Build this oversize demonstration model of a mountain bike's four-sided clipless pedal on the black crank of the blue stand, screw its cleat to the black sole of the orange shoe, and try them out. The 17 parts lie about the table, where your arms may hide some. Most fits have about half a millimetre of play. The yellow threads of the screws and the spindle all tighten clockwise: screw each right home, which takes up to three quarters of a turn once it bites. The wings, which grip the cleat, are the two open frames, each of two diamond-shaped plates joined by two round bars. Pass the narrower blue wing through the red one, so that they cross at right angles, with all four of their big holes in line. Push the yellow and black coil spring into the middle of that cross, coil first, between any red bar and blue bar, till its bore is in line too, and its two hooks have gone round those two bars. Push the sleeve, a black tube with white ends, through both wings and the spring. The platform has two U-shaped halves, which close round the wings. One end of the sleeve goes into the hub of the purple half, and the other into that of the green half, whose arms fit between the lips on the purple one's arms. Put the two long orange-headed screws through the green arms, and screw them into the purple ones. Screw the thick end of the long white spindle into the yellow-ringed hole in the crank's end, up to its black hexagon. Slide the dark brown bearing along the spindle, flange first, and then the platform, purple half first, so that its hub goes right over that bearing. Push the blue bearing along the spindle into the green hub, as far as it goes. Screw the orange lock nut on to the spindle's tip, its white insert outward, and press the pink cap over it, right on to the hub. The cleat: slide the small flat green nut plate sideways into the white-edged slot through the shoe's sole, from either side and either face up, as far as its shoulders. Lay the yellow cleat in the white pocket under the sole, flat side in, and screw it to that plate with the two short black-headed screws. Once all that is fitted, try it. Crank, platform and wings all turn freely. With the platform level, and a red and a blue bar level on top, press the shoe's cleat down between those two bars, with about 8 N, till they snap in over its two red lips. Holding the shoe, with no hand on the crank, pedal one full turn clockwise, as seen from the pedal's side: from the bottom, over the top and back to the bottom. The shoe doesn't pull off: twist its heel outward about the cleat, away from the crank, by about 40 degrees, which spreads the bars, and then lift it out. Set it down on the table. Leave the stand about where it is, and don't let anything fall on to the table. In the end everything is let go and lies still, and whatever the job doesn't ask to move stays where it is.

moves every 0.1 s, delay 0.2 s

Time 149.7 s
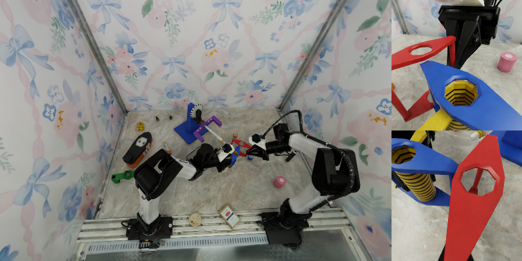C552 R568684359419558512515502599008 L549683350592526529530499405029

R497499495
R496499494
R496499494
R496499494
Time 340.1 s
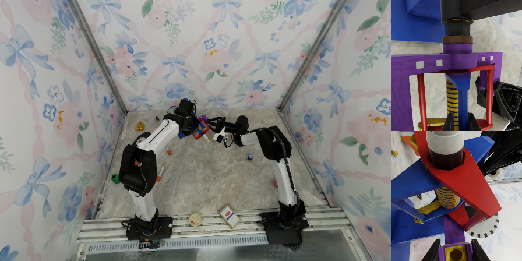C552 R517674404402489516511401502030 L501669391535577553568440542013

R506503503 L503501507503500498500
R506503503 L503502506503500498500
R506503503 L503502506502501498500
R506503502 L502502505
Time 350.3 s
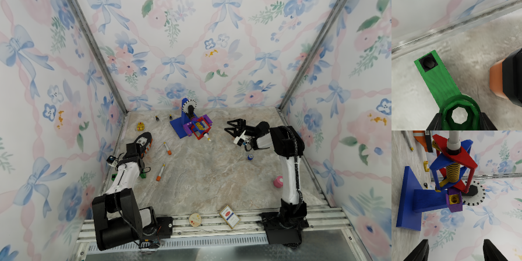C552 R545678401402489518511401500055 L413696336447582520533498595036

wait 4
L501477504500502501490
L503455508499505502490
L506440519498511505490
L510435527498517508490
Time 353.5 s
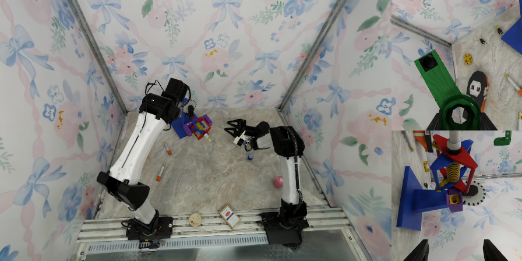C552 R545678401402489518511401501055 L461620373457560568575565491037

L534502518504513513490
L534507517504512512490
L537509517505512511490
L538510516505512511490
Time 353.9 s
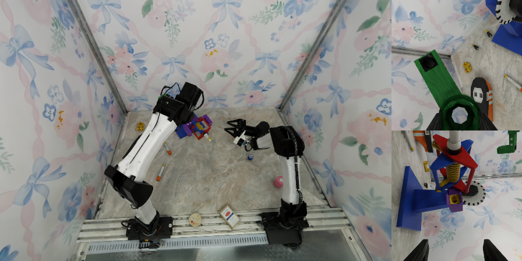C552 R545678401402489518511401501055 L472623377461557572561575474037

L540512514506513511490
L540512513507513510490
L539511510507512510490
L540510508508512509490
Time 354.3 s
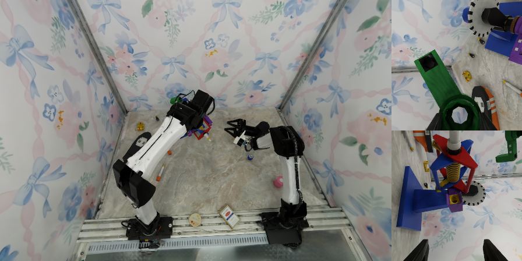C552 R545678401402489518511401501055 L483631380465554576547581465037

L540510506508512509490
L539513505507512509490
L539514502507512509490
L538514500508512509490
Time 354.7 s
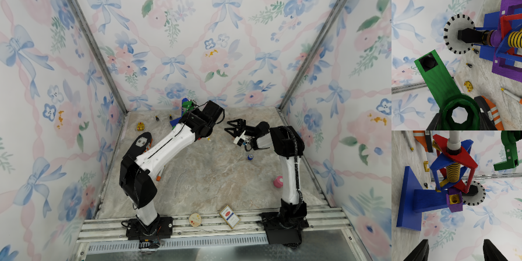C552 R545678401402489518511401501055 L494639380470550581532585459037

L537514498508511509490
L537514495508511509490
L536514493509511509490
L534514492508511509490
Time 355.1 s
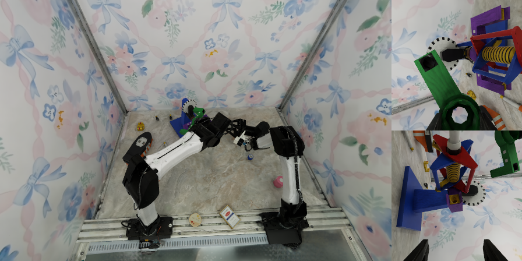C552 R545678401402489518511401501055 L505648378476547585515588455037

L532515489508511509490
L531515488509511508490
L529515486509511508490
L528515483509511508490
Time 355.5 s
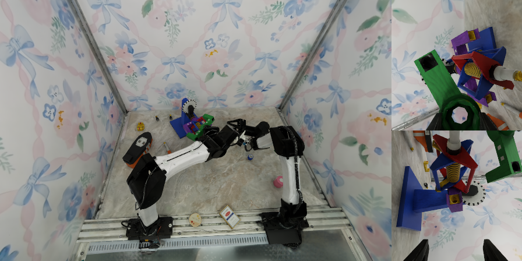C552 R545678401402489518511401501055 L514657374482543588498590456037

L527514482509511508490
L525513482509510507490
L522513481509510507490
L518512482509509506490
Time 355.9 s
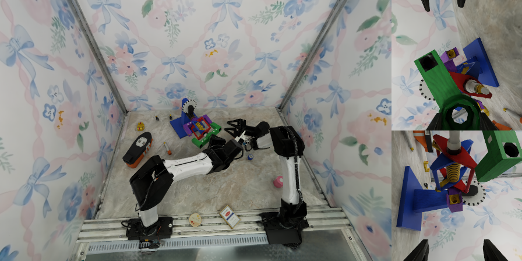C552 R545678401402489518511401501055 L521666367490539591480589459037

L515509483509508506490
L513504488508506503490
L509502492508506502490
L506501495507505501490
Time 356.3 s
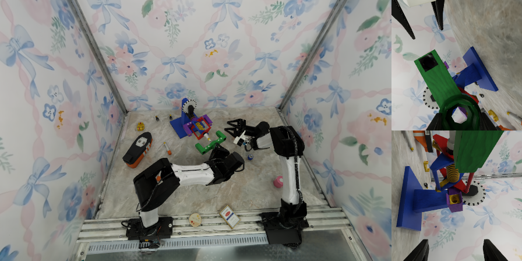C552 R545678401402489518511401501055 L526674361496536593465587465037

L504501496506505502490
L506496497506504500490
L506493501505503497490
L504492504504501496490
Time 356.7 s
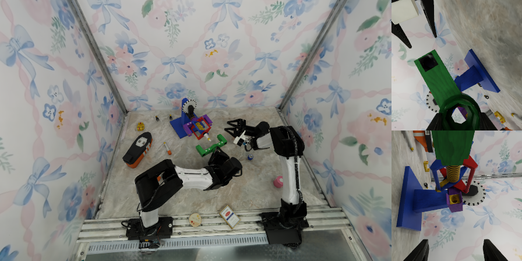C552 R545678401402489518511401501055 L526678359499533594458585470037

L502492507504501496490
L501493508503501496490
L499494509503500496490
L500495507502500496490
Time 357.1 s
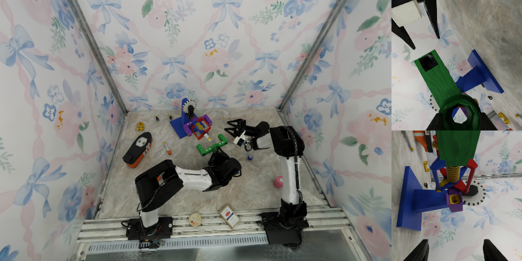C552 R545678401402489518511401501055 L526677359500531595457586472037

L502495504502501496490
L504495502502501496490
L504495502502501496490
L504495502502501496490
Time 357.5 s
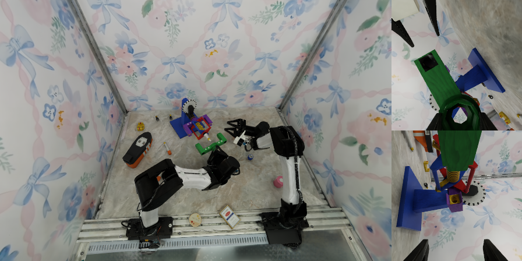C552 R545678401402489518511401501055 L525677361500531595457586472037

L504495502502501496490
L503496502501501496490
L502497502
hold
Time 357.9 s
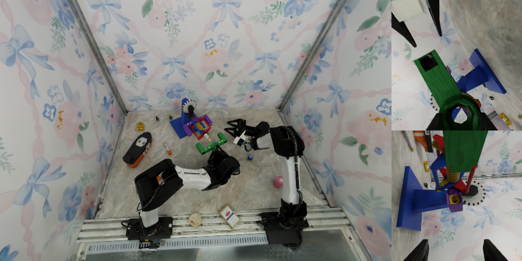C552 R545678401402489518511401501055 L526677361501530595458587473037

hold
hold
hold
hold
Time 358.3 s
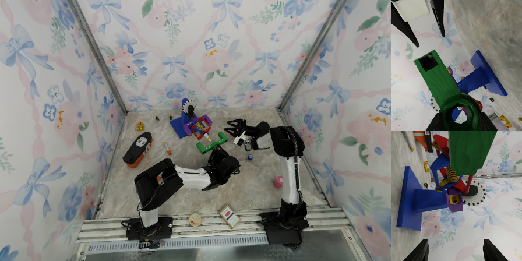C552 R545678401402489518511401501055 L526676361502529596460588474037

L497500502
L495501505500501500490
L496500505
L496498506501502499490
L498495505501503498490
L499495505501503498490
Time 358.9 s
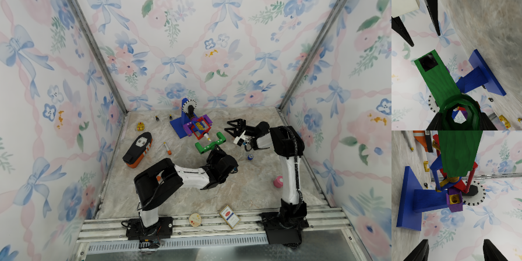C552 R545678401402489518511401501055 L525678363502530595459587473037

L498493505501503497490
L499490506501503496490
L499490505501502496490
L500488503502502497490
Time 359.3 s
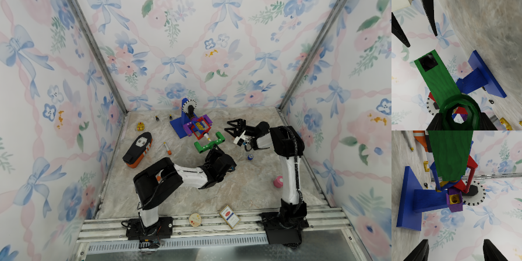C552 R545678401402489518511401501055 L523679364504531595458587473037

L502487501502501497490
L502488499502501497490
L502487500502501497490
L501487500502501497490
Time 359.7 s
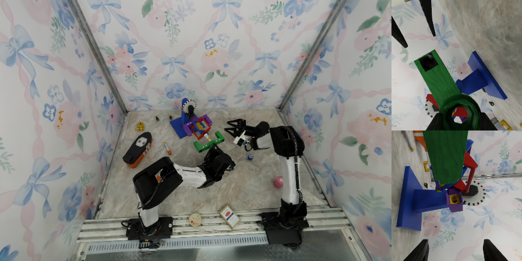C552 R545678401402489518511401501055 L523680365505531595458587474037

L501489500502501497490
L501492500
L500498500
hold
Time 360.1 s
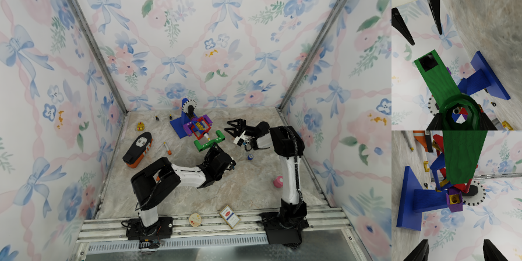C552 R545678401402489518511401501055 L523677365506529595460588475037

hold
hold
hold
hold
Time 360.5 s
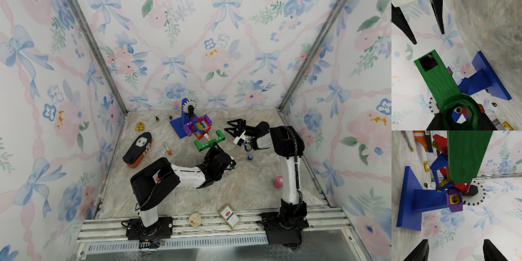C552 R545678401402489518511401501055 L523676365507529595460588476037

L499500501
L498500503
L498500505
L497500506
L498500505
L498500505
L498500505
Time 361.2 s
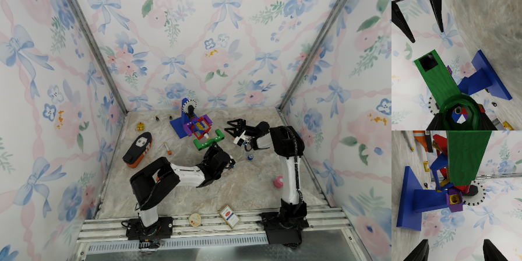C552 R545678401402489518511401501055 L522676367506529595460588476037

L498500505
L498500505
L499500505
L499500505
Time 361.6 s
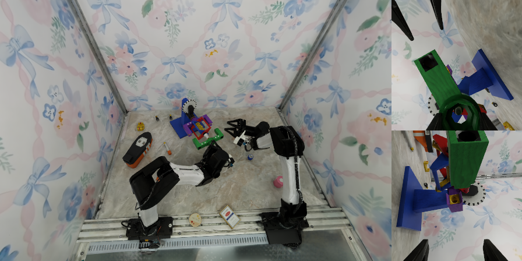C552 R545678401402489518511401501055 L521676368506529595460588476037

L499500505
L499500505
L499500506
L499500506
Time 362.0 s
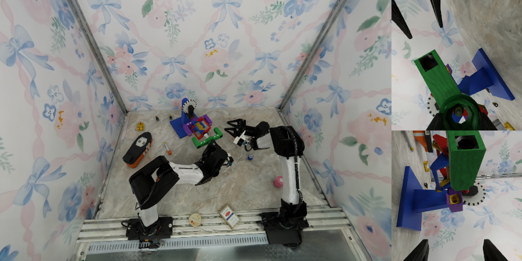C552 R545678401402489518511401501055 L520676370506529595460588475037

L499501506
L499500506
L499501506
L500501504
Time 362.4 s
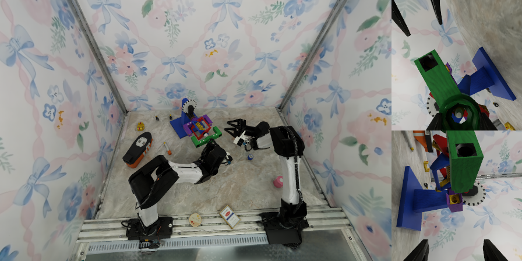C552 R545678401402489518511401501055 L519676371506529595460588475037

L500501503
L501501502
L500501502
L501501502
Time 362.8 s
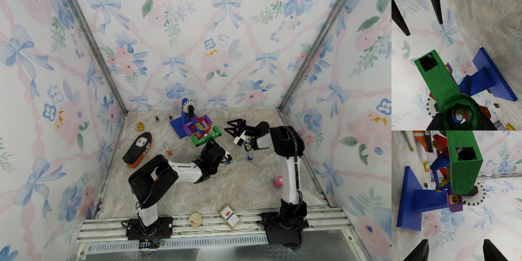C552 R545678401402489518511401501055 L519676372507529595460588476037

L501501502
hold
hold
hold
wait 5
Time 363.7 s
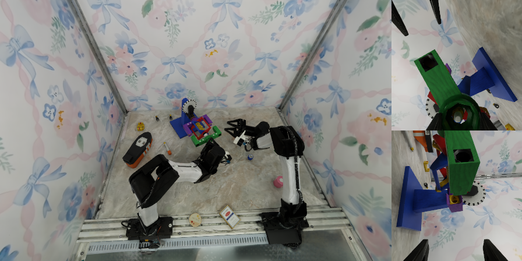C552 R545678401402489518511401501055 L519677372507530595460588475037

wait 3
L499501501
L499500502
L498500503500499500490
L498500504
L497500505500498500490
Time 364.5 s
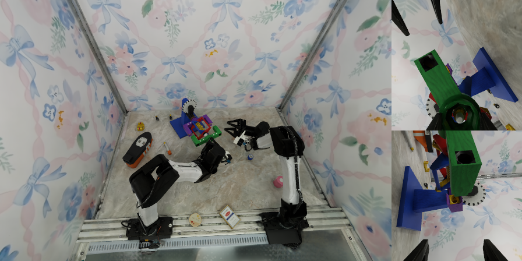C552 R545678401402489518511401501055 L519676373507529595460589476037

L497501505
L497501505
L497501505
L497500503
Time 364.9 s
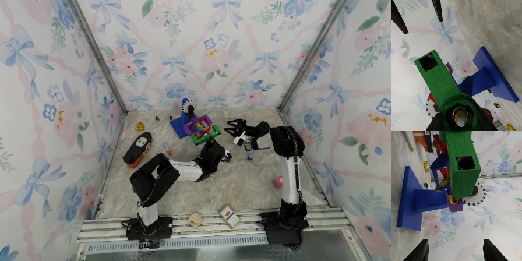C552 R545678401402489518511401501055 L519676374506529596461589475037

L499500502
hold
hold
hold
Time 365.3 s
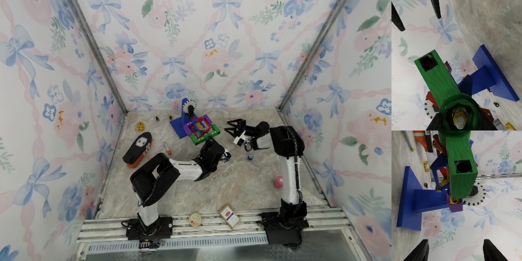C552 R545678401402489518511401501055 L518676375504529596461589475037

L500500501495499498490
L500500502490499496490
L499500502490499495490
L498501501492499495490
L497501499494500497490
L497499499496500498490
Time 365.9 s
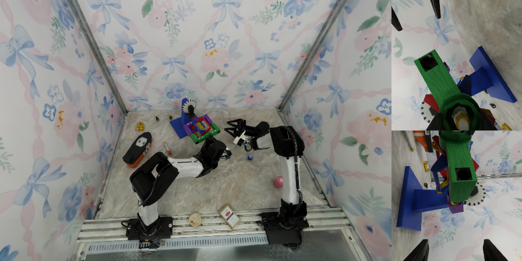C552 R545678401402489518511401501055 L518676377504534594463588469037

L496500498497500498490
L496500498497500498490
L496500497
L496500497
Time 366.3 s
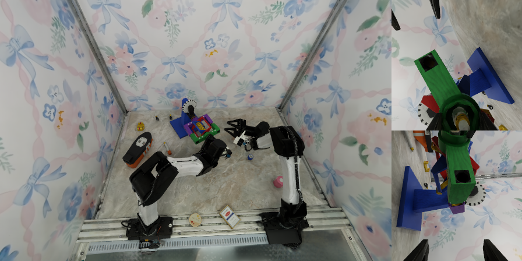C552 R545678401402489518511401501055 L518676377504536593465588467037

L496500497
L496500497
L496500497
L497500498
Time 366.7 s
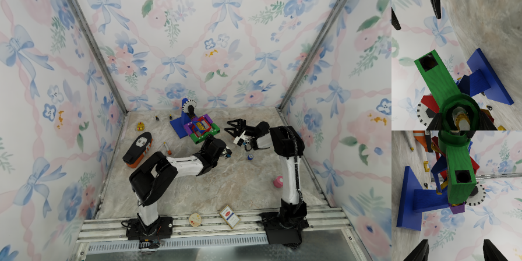C552 R545678401402489518511401501055 L518676377504537593466588467037

L498500498
hold
hold
hold
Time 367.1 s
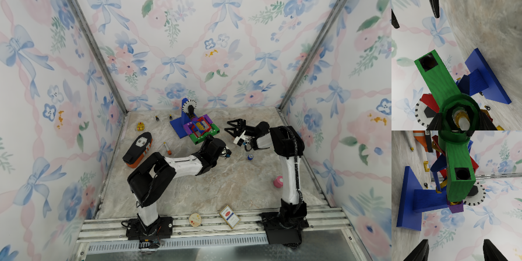C552 R545678401402489518511401501055 L517676377505539592466587465037

hold
L499500501
L499500502
L499500504
L499500505500500499490
L498499507501500499490
L498499508502499500490
L497500508
L497500507503499502490
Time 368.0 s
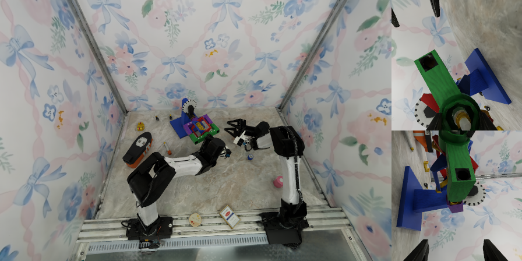C552 R545678401402489518511401501055 L517676377505539592467588465037

L499501506503500502490
L500501505503500502490
L500501505503500501490
L500501505
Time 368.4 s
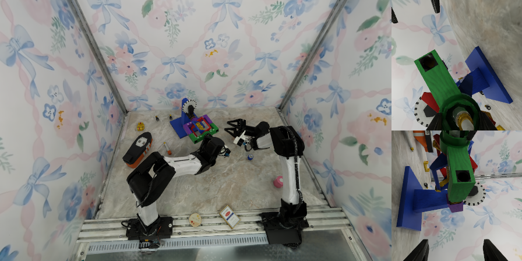C552 R545678401402489518511401501055 L516676378504538592466588465037

L500501505
L500501504
L501501503
hold
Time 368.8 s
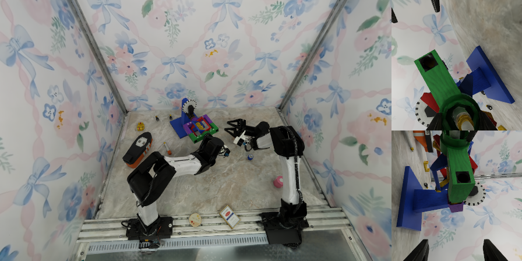C552 R545678401402489518511401501055 L516676379504537593466588467037

hold
hold
hold
hold
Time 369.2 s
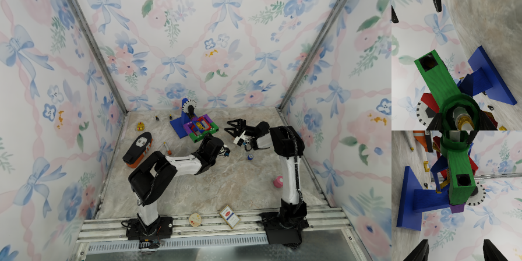C552 R545678401402489518511401501055 L516676380504536593466588468037

L500501500503500502490
L501501501507500503490
L499501502508500503490
L498500503507500503490
L498500503505500502490
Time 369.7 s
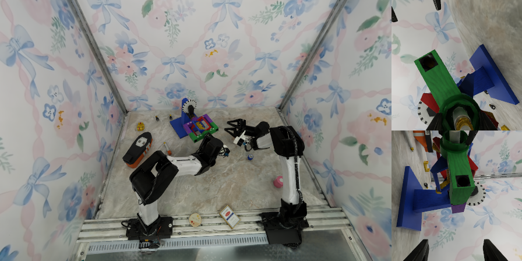C552 R545678401402489518511401501055 L516676380503532595465589471037

L498499504503500502490
L498499503
L497499503
L497500503
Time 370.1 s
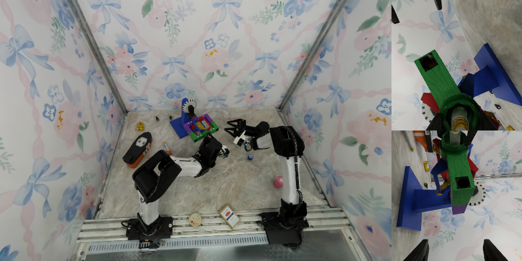C552 R545678401402489518511401501055 L516676381504528596463589475037

L497500502
L497499502
L497500502
L497500502
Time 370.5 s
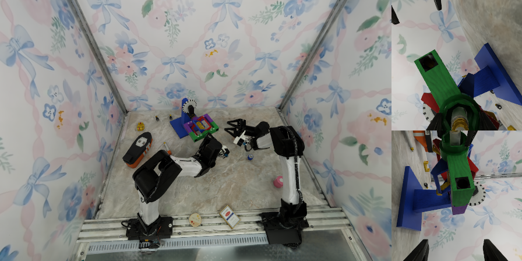C552 R545678401402489518511401501055 L516676381504528596462589476037

L497500502
L497500502
L498500502
L498500502
L498500502
L498500502
R503498511494504501500 L498500502500499500518
R505496521487509501500 L498500502500499500518
R508496529482513501500 L498497494500499500517
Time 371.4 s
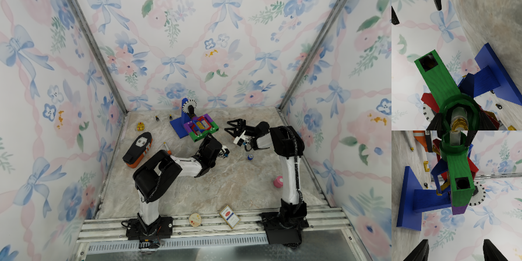C552 R545678401402489518511401501055 L516676381504528596462589476037

R510492533480515500500 L505498482
R512487532482516499500 L509495469498504500500
R514487532482516498500 L509491461497505499500
R516490528482516496500 L506483460492506493500
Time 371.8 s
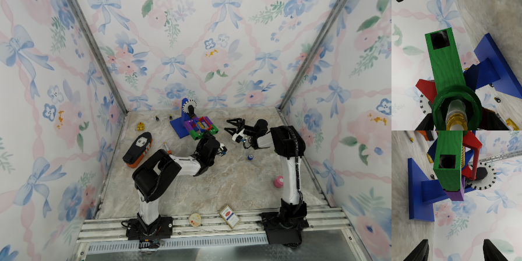C552 R546681407404495529511403520055 L512676382498526597462589475053

R518495525481516495500 L501479465487506488500
R519498520481515494500 L495482473481506485500
R519499516481515493500 L495489477477507484500
R520501511481514492500 L494494479474506484500
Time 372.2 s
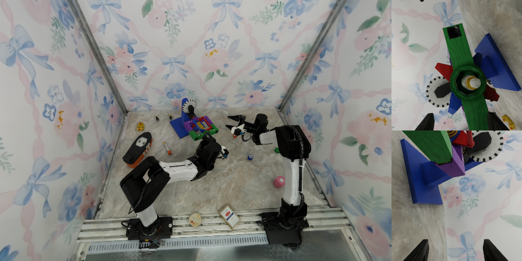C552 R550683415410507543511408538055 L512668373502529596469591473053

R520501507482513492500 L492498476473505484500
R521501502482512491500 L491499470472505484500
R521501498482512490500 L489499466472504484500
R522501493482511489500 L490498465471503484500
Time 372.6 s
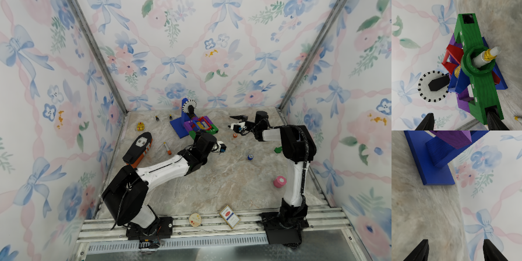C552 R555687418418525552511418556055 L507662371508543590484590458053

R522500489482510489500 L491499464471502484500
R522500484482509488500 L496500468471500484500
R523500480481508488500 L500502471471499484500
R523499474481507488500 L505503478471498483500
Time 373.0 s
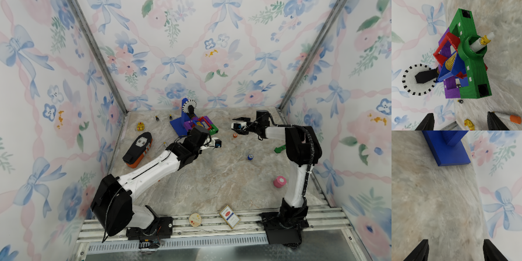C552 R561692415429545554509430571055 L501658367514558580500581442053

R523498470481506488500 L509505483470498484500
R524497465481505487500 L512510487469497484500
R523495462481504487500 L513511487469497485500
R523493458481503487500 L513510485470496484500
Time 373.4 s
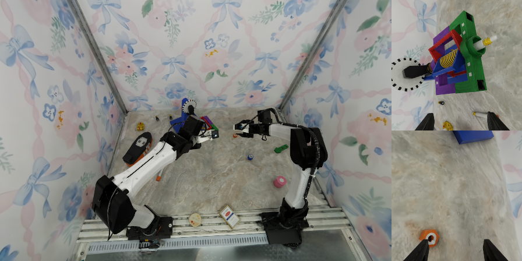C552 R567696408440565547506445584055 L500654368519569570517568428053

R523491455480502487500 L512507484471496484500
R517489465486501491500 L511506481477498488500
R516488464486500491500 L511505480477498488500
R516487460486500491500 L511504480476497488500
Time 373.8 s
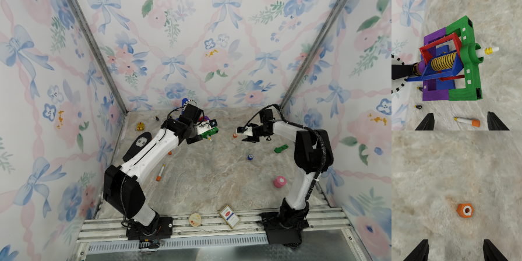C552 R574698396452581534504463593055 L501655371524578557533549419053

R514485465488500492500 L511503482479498489500
R515482463488499492500 L510503483478497489500
R515482462488499493500 L510504480478497489500
R515482462488499493500 L510502482478497489500
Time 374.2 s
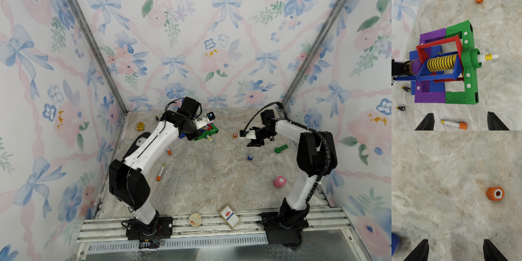C552 R579698386462590522501477597055 L501654373529582549542534416053

R513481465489498494500 L509502480480498490500
R510482469491498495500 L510502478482499491500
R508482474493498497500 L510502477483500492500
R506483478494498498500 L511501478485500493500
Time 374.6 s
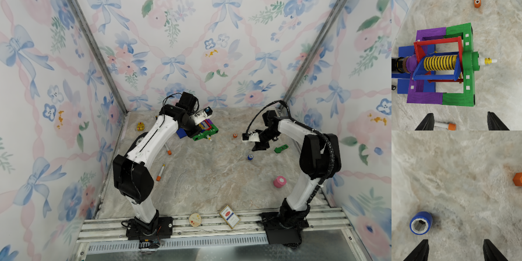C552 R583696377469595511500488599055 L501654375533585541550521416053

R505483482496498498500 L510501479486501494500
R504484485496498499500 L510501479487501494500
R503484486497498499500 L510501480488501495500
R503483487 L510501480488501495500
